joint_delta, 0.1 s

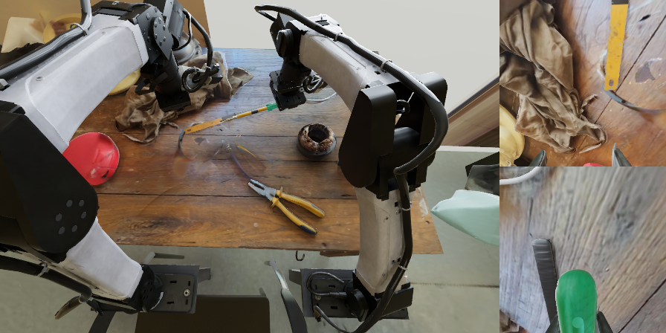R joints 18 135 119 -63 0 89, 481 -71 66, 18 6 -98, -92 -33 -19, 22. L joints -9 109 94 -59 -10 61, 427 196 144, 30 14 -94, -87 -35 -33, 45. Camera 65 7 580, 39 1 -92, 2 -100 0

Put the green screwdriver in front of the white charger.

R490531468540499506478 L500500500500500500501
